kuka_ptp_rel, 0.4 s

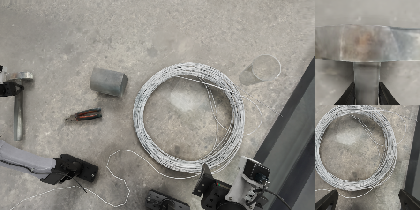R joints -14 76 100 -85 -5 -11, 270 -278 327, 49 -2 -87, -2 -100 0, 92. L joints 64 134 110 -50 11 37, 252 681 36, 28 15 -95, 43 -90 -2, 35. Camera 340 -90 727, 11 9 -99, 35 -94 -4

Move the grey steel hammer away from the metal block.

L: PTP_REL {A1 0.02, A2 0.20, A3 -0.65, A4 0.70, A5 0.03, A6 0.01}
L: GRIP(0.0)
